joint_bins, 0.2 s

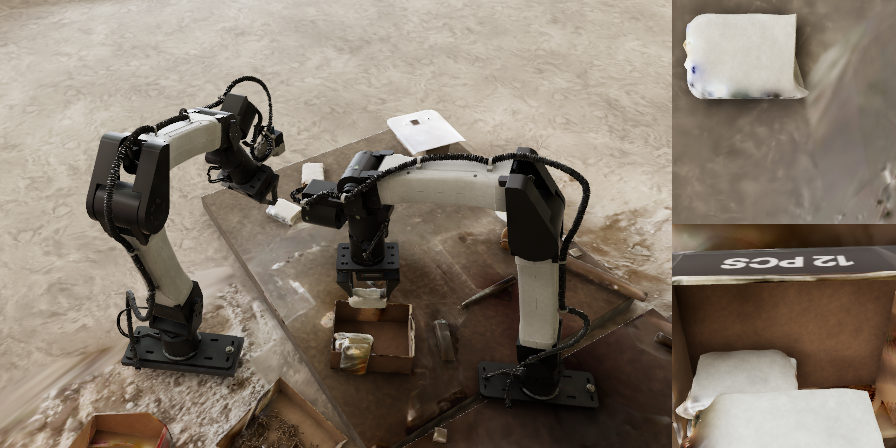R joints 75 104 90 -82 -3 71, 70 -16 134, -8 -8 -99, 6 -99 8, 56. L joints -11 82 61 -47 11 15, 310 229 128, 33 -25 -91, -49 -87 7, 61. Camera -579 -34 919, 72 9 -69, 12 -99 0

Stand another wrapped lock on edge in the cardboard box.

128 128 129 128 130 128 81 127 128 128 128 127 127 162
